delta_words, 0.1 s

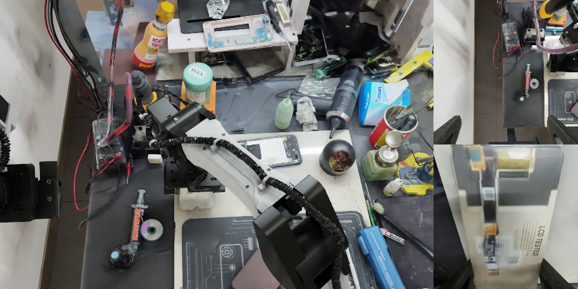R -42 783 310, 2 100 -2, 100 -2 4, 70. L -262 507 205, 0 88 47, 100 -1 3, 94. Camera 811, 0 88 47, 100 0 0

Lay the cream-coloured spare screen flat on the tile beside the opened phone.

R down 1 away 2 tipaway 0 close 11
